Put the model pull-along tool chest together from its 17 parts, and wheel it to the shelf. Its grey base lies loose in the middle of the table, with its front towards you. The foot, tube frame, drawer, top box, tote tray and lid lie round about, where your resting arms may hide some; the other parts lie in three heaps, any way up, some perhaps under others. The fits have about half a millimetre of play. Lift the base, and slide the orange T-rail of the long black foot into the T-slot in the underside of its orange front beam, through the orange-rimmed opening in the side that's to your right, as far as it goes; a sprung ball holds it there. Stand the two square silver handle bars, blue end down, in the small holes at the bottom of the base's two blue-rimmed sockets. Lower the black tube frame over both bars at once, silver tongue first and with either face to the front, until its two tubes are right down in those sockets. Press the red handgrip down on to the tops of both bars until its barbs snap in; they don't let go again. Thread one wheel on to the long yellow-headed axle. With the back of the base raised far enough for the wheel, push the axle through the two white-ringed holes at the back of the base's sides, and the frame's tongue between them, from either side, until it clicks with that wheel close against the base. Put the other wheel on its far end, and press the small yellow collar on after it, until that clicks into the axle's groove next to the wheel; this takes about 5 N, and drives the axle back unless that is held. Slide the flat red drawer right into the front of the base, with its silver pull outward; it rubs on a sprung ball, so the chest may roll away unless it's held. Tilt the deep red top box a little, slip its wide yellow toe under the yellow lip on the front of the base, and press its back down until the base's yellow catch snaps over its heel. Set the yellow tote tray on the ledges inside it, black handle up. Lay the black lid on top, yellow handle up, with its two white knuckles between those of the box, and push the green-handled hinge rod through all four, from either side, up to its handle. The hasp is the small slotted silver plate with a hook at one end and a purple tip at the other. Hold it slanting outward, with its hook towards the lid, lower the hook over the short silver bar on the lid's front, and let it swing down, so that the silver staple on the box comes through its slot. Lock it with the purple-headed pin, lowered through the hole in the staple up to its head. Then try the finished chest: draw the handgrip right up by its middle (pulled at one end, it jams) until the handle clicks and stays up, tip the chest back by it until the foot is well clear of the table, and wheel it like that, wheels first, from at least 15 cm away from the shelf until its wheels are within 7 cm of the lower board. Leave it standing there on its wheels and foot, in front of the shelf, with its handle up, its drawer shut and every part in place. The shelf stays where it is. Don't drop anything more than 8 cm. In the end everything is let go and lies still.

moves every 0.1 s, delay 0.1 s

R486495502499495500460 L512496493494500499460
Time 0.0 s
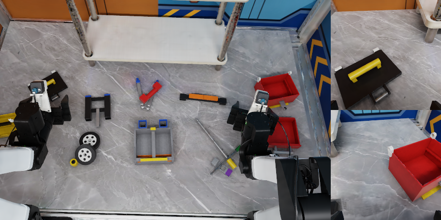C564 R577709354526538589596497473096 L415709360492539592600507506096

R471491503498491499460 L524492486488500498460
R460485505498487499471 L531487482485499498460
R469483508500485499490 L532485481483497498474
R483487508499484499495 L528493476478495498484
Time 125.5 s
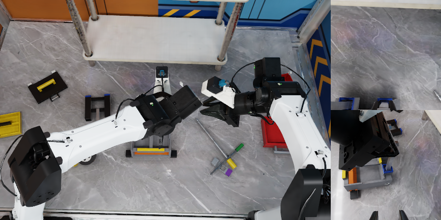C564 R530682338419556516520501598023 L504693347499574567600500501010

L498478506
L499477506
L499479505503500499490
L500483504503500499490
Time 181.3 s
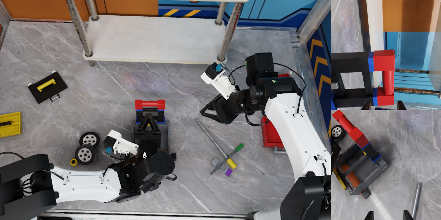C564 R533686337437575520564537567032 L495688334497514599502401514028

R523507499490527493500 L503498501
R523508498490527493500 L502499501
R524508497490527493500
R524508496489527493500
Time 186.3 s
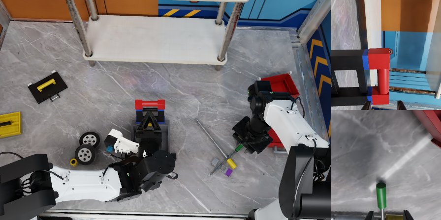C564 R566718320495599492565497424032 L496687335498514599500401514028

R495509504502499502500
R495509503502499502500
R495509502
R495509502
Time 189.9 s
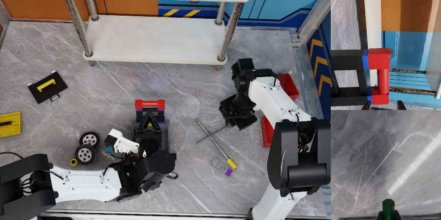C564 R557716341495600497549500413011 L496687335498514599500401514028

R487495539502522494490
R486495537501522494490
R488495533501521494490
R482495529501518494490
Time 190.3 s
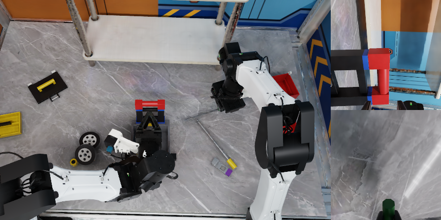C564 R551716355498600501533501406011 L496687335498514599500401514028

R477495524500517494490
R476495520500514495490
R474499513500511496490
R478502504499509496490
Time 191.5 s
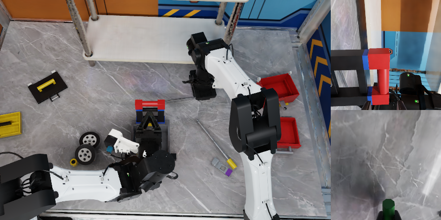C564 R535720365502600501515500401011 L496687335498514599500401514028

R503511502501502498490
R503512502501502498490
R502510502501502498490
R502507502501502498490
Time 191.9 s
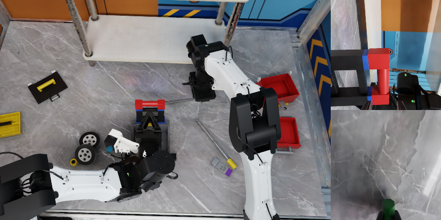C564 R535723365502600501515501401011 L496687335498514599500401514028

R502504502500502498490
R503503501500502498490
R503502501500502497490
R503501501501502498490
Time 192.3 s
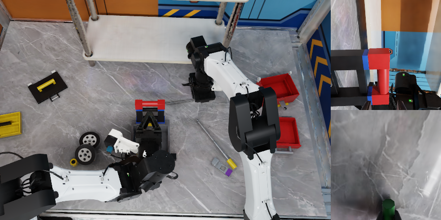C564 R535724365503600501515501401011 L496687335498514599500401514028

R502500502
hold
hold
hold
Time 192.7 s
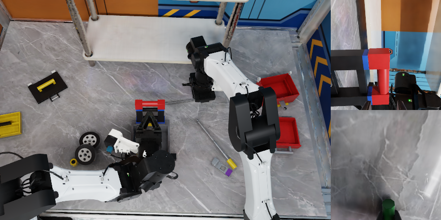C564 R535724366504600501513501401011 L496687335498514599500401514028

hold
hold
hold
R499500500500500500514
R500500500500500500507
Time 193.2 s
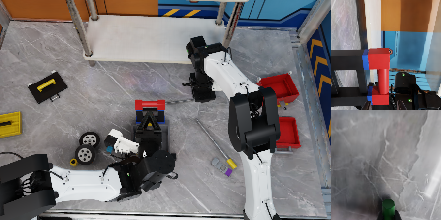C564 R535724366504600502513501401011 L496687335498514599500401514028

R500500500500500500505
hold
hold
hold
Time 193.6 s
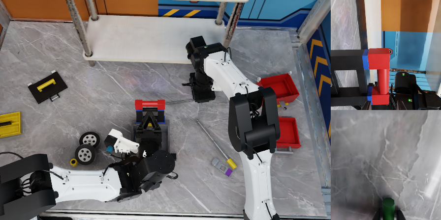C564 R535724366504600502513501401018 L496687335498514599500401514028

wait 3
R500494500
R500488499
R500481499
R499476499
R501471494500495500500
R503468488499490500500
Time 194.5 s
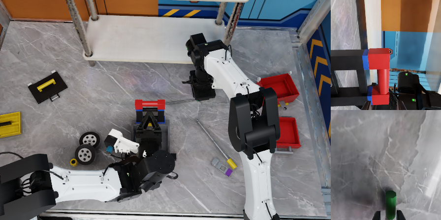C564 R535721366504600502513501401018 L496687335498514599500401514028

R505471482499482500500
R506469480500476501500
R507471478501473501500
R507474477500471501500
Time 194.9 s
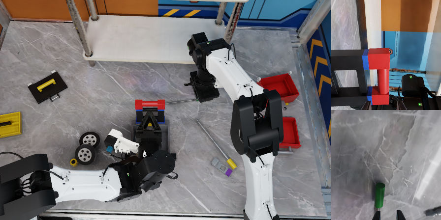C564 R536717362505600500527499404018 L496687335498514599500401514028

R507478478500470502512
R506480479500469502512
R506480479501469502507
R506479481502469503500
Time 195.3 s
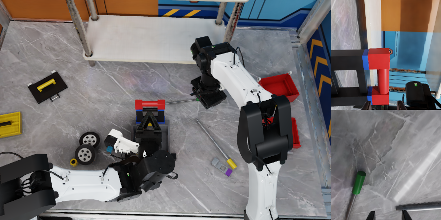C564 R539714355505600499552496415029 L496687335498514599500401514028

R506479482502469503500
R505479483502470503500
R505480483502470503500
R505481482502470503500
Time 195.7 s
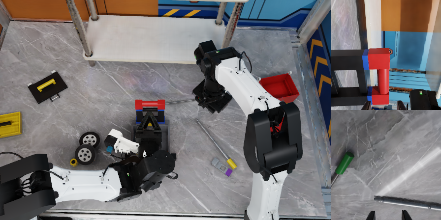C564 R541711349505600499574496433029 L496687335498514599500401514028

R506481482502469503500
R505482482502469504500
R505482482502469504500
R505483481501469504500
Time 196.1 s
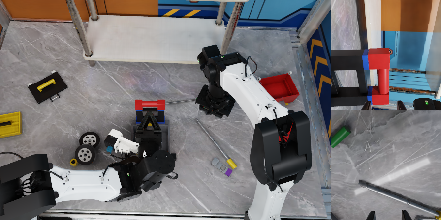C564 R543708343504600499590496457029 L496687335498514599500401514028

R505483481501470504500
R505483480501470503500
R506483478500470503500
R506483477500470503500
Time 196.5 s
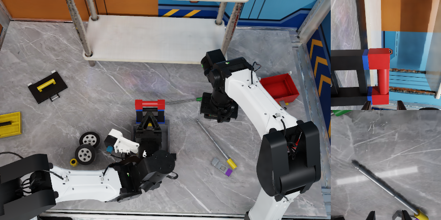C564 R545705338503600500599497484029 L496687335498514599500401514028

R507484477500469503500
R507485476500469503500
R507485476499469503500
R507485477499470503500
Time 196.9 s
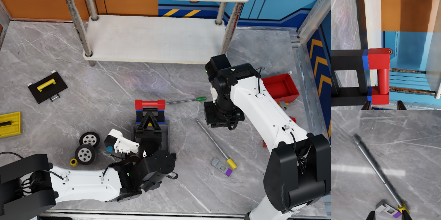C564 R547702332503600500599497512029 L496687335498514599500401514028

R507486477499470503500
R507488477499470503500
R506492478499473502500
R506496481499477502500
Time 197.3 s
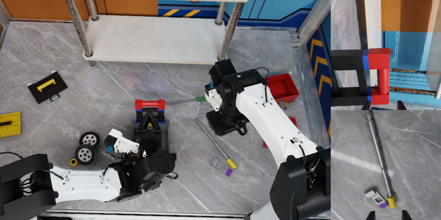C564 R549700326502600500592498539029 L496687335498514599500401514028

R504498486499484502500
R502500491500490503500
R501501494501494503500
R501502496502497503500
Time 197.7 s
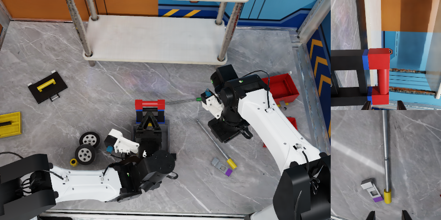C564 R550701323503600497585499553029 L496687335498514599500401514028

R500502498503498503500
R499503500503499503500
R499500501503499503500
R499498501503499503500
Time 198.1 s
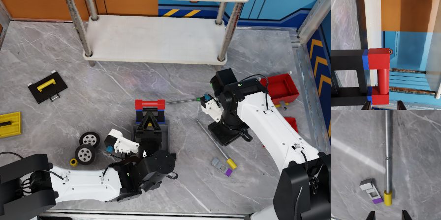C564 R550704322503600497584499554029 L496687335498514599500401514028

R499496501503499503500
R499496499502499503500
R500496499502499503500
R500496498502500503500
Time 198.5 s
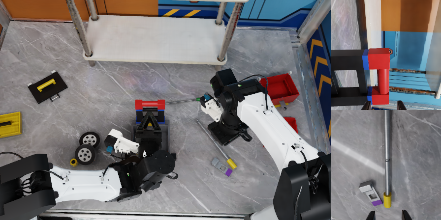C564 R550704322503600497584499555029 L496687335498514599500401514028

R500495499502500503500
R499496500
R498498500
R498500500
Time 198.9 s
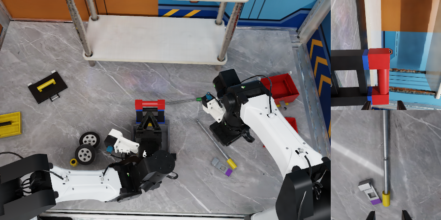C564 R551703322502600500584499555029 L496687335498514599500401514028

R498500499
hold
hold
hold
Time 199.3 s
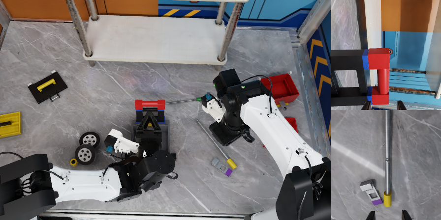C564 R550703322500600500584500555029 L496687335498514599500401514028

hold
R501514500
R501527499
R501536500500501500500
R500534504
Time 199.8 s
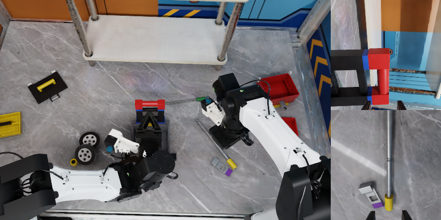C564 R551708320501600498584501555029 L496687335498514599500401514028

R499528508
R499525508
R499522507
R499520506
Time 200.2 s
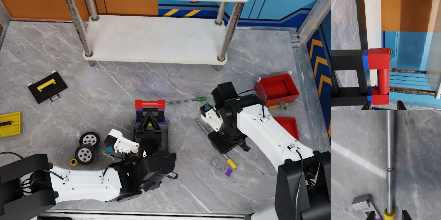C564 R551716320500600499584500554029 L496687335498514599500401514028

R499516505
R500514504
R500513502
R500514501
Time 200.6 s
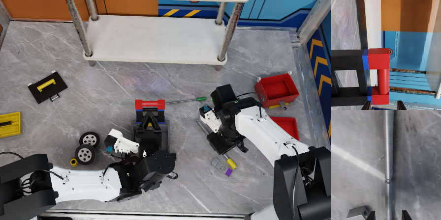C564 R551719321500600501584500554029 L496687335498514599500401514028

R500515500
R500515501
R500512501
R500509501
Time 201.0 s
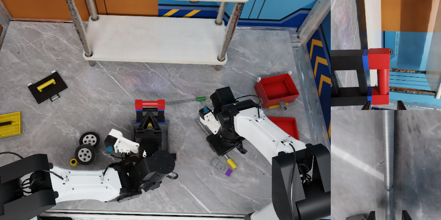C564 R551722321500600501584500554029 L496687335498514599500401514028

R500507500
R500506499
R501505499
R501503499
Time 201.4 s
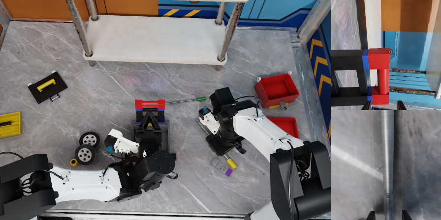C564 R551724322500600500584500554029 L496687335498514599500401514028

hold
hold
hold
R500500500499501500470
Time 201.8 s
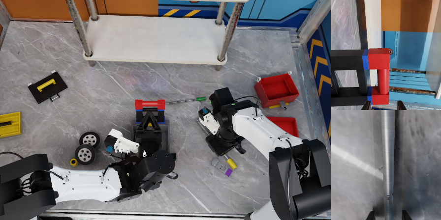C564 R551724322500600500584500554029 L496687335498514599500401514028

R500500500499501500470
R500500500500501500489
R500500500500501500493
R500500500500501500493
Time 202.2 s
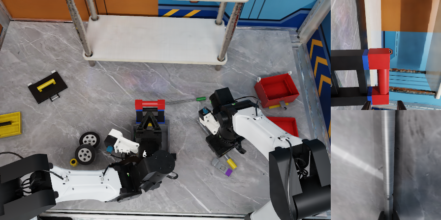C564 R551724322500600499584500554008 L496687335498514599500401514028

R500500500500500500493
R500492504500498500493
R500484508500497500493
R501484517500491500493
R502486523501486500493
R502492519500485500493
R502497515499486500493
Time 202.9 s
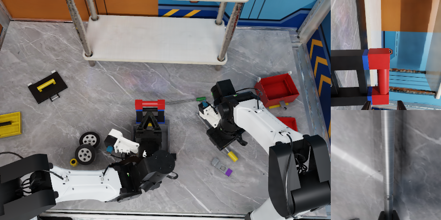C564 R551721327500600500581500558008 L496687335498514599500401514028

R502498512500487500493
R501498513500488500493
R501497512501490500493
R500499510501492500493
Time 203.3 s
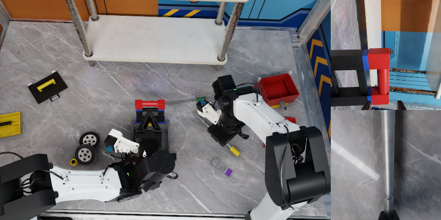C564 R552722330500600498575501566008 L496687335498514599500401514028

R500501506502495500493
R499503505502496500493
R499504506502497500493
R500503504
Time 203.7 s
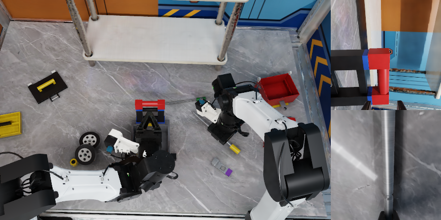C564 R552723332500600498572501569008 L496687335498514599500401514028

R500502502
hold
hold
hold
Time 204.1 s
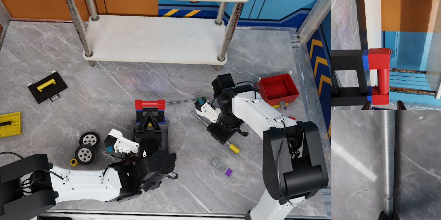C564 R552724332500600499572501569008 L496687335498514599500401514028

R501499501501498500514
R501499501501498500512
R501499500501499499510
hold
hold
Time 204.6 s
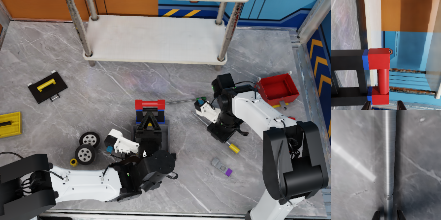C564 R552724332500600499571501570019 L496687335498514599500401514028

hold
hold
hold
R500493501 L492491495498504507540
R499487500500501501500 L484483491496509513540
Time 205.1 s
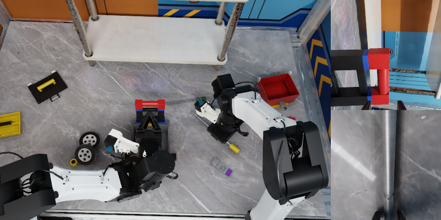C564 R552724332500600499571501570019 L496687335498514599501401514037

R499480500499502501500 L479484488495514519540
R498473500 L479489488494516522522
R502469497504502505500 L483502489493517525512
R508468490507502509500 L485512488492518528500
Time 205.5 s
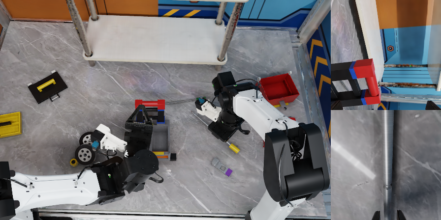C564 R552720333501600499571500570019 L489681332506517598515402516087

R516475481511502514500 L484514487492519528500
R519483476514500518500 L483513486492519527500
R517491476516498520500 L482514485492519527500
R513491482519496521500 L481516483491520527500
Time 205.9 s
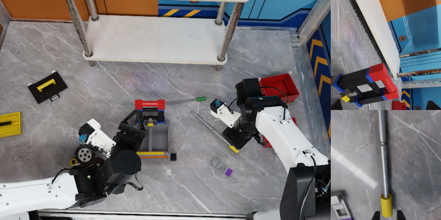C564 R560713325490599511575500566019 L483683329516526595540410518088

R511489487521495522519 L480518482491520527500
R510488488522494522519 L479519482491520527500
R510488488523493523510 L479520481491520528500
R509487486523491523500 L479522481491520528500
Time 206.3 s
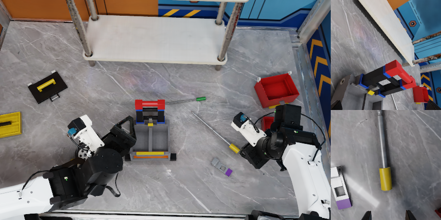C564 R568712317474592529577502563037 L476685325524537590562423515088

R504489489523490522500 L478522480491520528500
R498491492522489520500 L477523479491520528500
R486498500517489515500 L476523479491520528500
R479503508512490511500 L476523479491520528500
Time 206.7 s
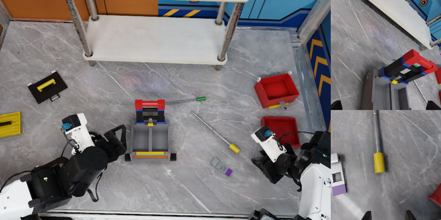C564 R574711312460579546577502564037 L469688321528548583580440508088

R480502510508492507500 L476523478491520528500
R488498510506496505500 L477521478491520527500
R494494508505499504500 L477518478491520526500
R495495506504499505500 L477515480491520525500
